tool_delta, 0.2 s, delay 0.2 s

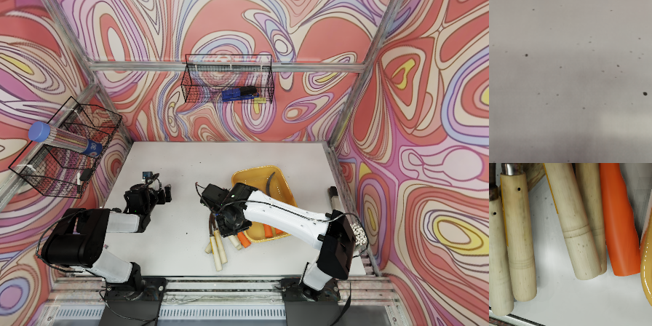R -38 709 296, -8 99 11, 93 4 36, 39. L -378 798 524, -4 45 89, 100 0 4, 93. Camera 883, 0 77 64, 100 0 0

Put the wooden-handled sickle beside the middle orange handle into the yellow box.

R510471497499504502502 L500500500
